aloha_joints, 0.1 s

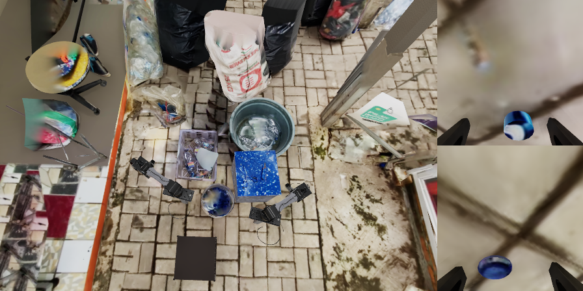R joints -43 199 123 -11 0 -91, 286 -574 -445, 3 -2 -100, 74 -67 4, 91. L joints 70 193 126 -22 0 90, 144 712 -396, 1 1 -100, -36 -93 -1, 88. Camera -233 -45 1748, 35 9 -93, 26 -97 0
[1.228, 3.367, 2.197, -0.380, 0.004, 1.577, 0.95, -0.750, 3.480, 2.140, -0.185, -0.004, -1.597, 0.99]

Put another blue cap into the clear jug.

[1.228, 3.366, 2.197, -0.380, 0.004, 1.577, 0.97, -0.750, 3.473, 2.117, -0.158, -0.004, -1.597, 0.99]
